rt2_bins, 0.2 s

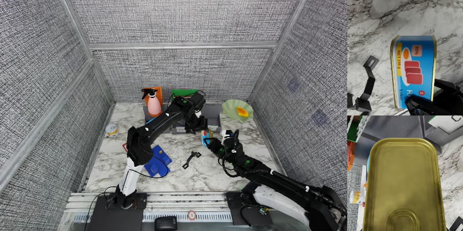R 259 -128 152, 76 48 -43, -8 -59 -80, 53. L 288 -83 215, -2 -48 -88, -15 -87 48, 69. Camera -156 56 856, 66 1 -75, -1 -100 -2

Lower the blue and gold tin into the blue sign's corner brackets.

0 128 133 129 132 127 129 222 128 128 128 128 128 128 65
